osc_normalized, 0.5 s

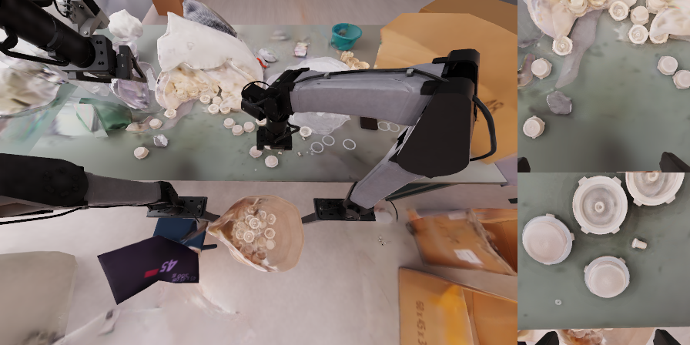R 202 -44 108, 11 -1 -99, 0 -100 1, 67. L 276 356 320, 49 0 -87, 0 -100 0, 92. Camera -90 0 565, 39 1 -92, 2 -100 -1

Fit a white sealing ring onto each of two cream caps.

done
